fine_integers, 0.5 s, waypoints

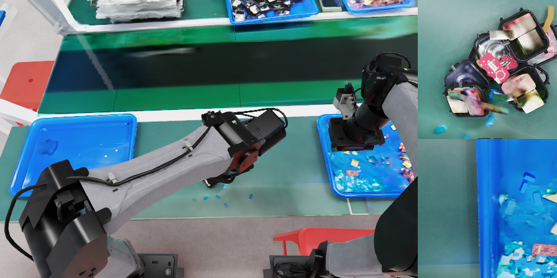R 279 -288 111, 5 -1 -100, 2 -100 1, 30. L 229 2 112, 27 12 -95, 37 -93 -1, 44. Camera -3 0 702, 46 5 -89, 2 -100 -5
27852,-28784,11074,31295,269,777,2996,22885,182,11190,-29822,-5769,-4506,4386

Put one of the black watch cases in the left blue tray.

27825,-28793,11051,31297,260,764,3346,23681,7155,10491,-30140,-5615,-3629,3840
